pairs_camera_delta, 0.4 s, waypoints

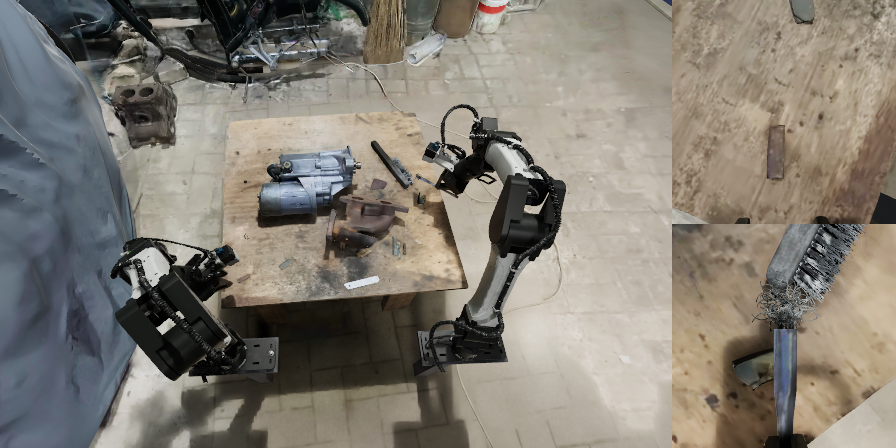R 299 -112 1009, -39 27 88, 54 -71 45, 6. L -279 139 881, 51 15 85, 49 76 -43, 28. Camera 900, 1 -49 -87

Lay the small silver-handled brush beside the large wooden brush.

R: position x=-31 y=-63 z=+65 rotation rx=+0.0 ry=+11.4 rz=+16.6 grip=-6
